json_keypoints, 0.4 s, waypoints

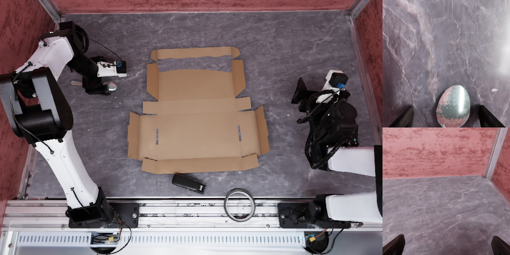R 375 -328 119, 97 -11 -21, -12 -99 0, 94. L 437 347 15, 5 -21 -98, -99 -11 -3, 73. Camera 19 38 786, 31 1 -95, 0 -100 -2
{"right": {"points": [258.9, -314.2, 143.7, 382.1, -271.4, 118.8, 368.8, -384.2, 118.4]}, "left": {"points": [430.6, 372.6, 132.2, 391.0, 342.1, 13.7, 483.2, 352.6, 16.5]}}

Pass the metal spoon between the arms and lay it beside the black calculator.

{"right": {"points": [258.9, -314.2, 143.8, 382.1, -271.4, 118.9, 368.9, -384.2, 118.5]}, "left": {"points": [422.1, 366.4, 154.5, 416.2, 339.6, 37.2, 436.0, 341.9, 37.4]}}
